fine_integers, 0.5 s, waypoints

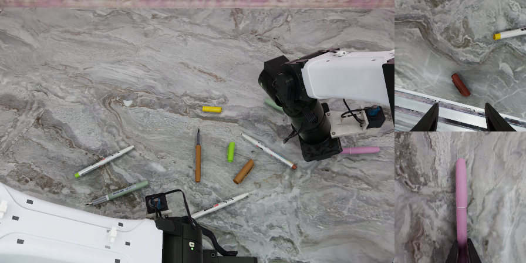R 302 -243 25, 6 -47 -88, -100 -8 -3, 10. L 58 55 52, 31 11 -95, 25 -97 -4, 55. Camera -111 0 724, 54 2 -84, 2 -100 -1
30173,-24327,2452,20291,-18945,5386,992,5766,5497,5247,-30027,-3688,-4945,5528

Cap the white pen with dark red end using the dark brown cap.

29206,-25056,1654,19900,-18791,5247,0,5856,5979,5533,-29709,-5355,-5378,5520
